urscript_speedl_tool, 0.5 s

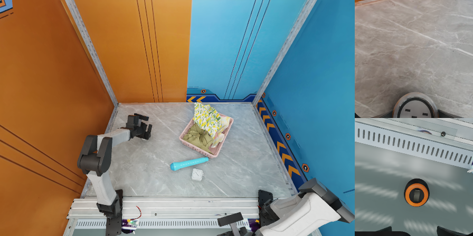R 220 779 -65, -4 100 3, 97 3 23, 74. L -230 849 556, 26 73 63, 93 -2 -37, 68. Camera 879, 0 77 64, 100 1 0

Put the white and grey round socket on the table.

speedl(in_tool([0.007, 0.002, 0.025, 0.01, -0.03, 0.02]), a=5) # right
rq_move(0) # right
speedl(in_tool([-0.012, -0.002, 0.014, 0.01, -0.01, 0.00]), a=5) # left
rq_move(161) # left
